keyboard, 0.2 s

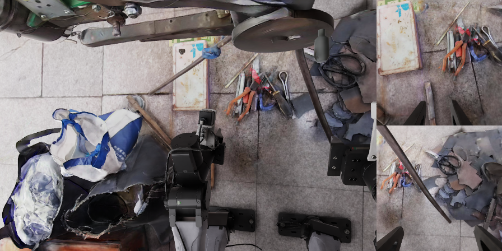R 172 546 -24, -2 87 49, 100 2 1, 92. L -142 688 -9, 8 82 57, 99 2 -17, 33. Camera 855, -30 96 1, 96 30 0

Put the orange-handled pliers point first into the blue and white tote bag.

L> d7 f44 w10 i1 e3 x1
